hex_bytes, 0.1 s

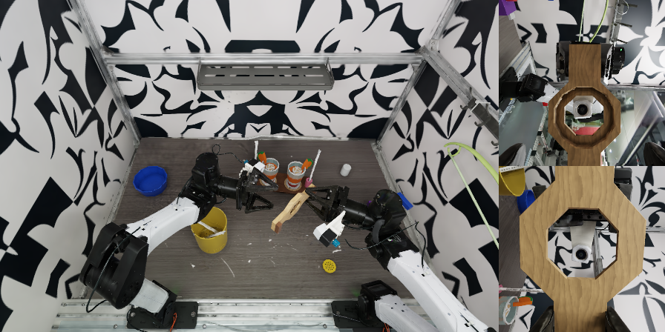R 168 588 385, -91 1 41, -1 -100 0, 36. L 64 585 377, 97 1 -26, 2 -100 3, 89. Camera 883, 1 77 64, 100 -1 0

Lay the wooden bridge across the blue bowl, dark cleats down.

800800800800800800C8B80080080080080080001C
